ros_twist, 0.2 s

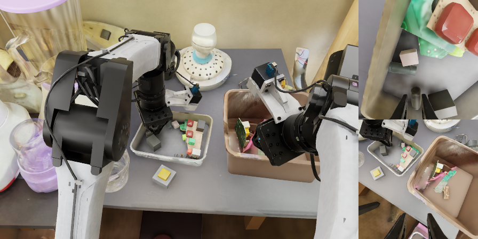R 271 -180 192, 49 26 -83, 45 -89 -1, 29. L 423 28 27, -2 1 -100, -95 -31 2, 20. Camera -57 -20 665, 62 -2 -78, -3 -100 0

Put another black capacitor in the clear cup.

right_twist: {linear: {x: 0.000, y: 0.000, z: 0.000}, angular: {x: 0.00, y: 0.00, z: 0.00}}
right_gripper: {position: 0.030}
left_twist: {linear: {x: 0.000, y: 0.000, z: -0.003}, angular: {x: 0.00, y: 0.00, z: 0.00}}
left_gripper: {position: 0.019}
